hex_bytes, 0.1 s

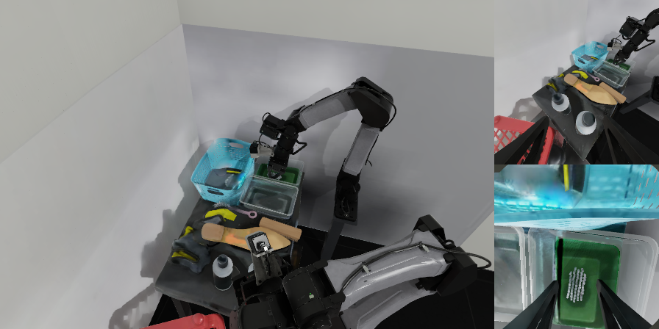R 101 786 789, -25 97 1, 22 4 97, 57. L 14 594 312, -36 45 82, 91 -1 40, 79. Camera 821, 0 69 73, 100 0 0

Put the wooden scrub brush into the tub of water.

83A7D27367FA8137FF5DD800800800800800800223
